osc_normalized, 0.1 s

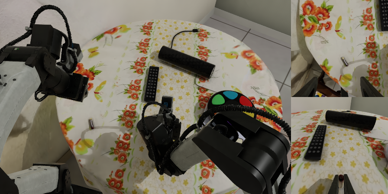R 329 40 45, 95 5 -32, 7 -100 4, 9. L 249 309 175, 44 1 -90, 2 -100 0, 70. Camera -120 -2 719, 59 15 -80, 26 -97 0

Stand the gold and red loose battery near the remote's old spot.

[0.001, -0.003, -0.001, 0.000, 0.000, 0.000, 1.00, 0.000, 0.000, 0.000, 0.000, 0.000, 0.000, -0.50]
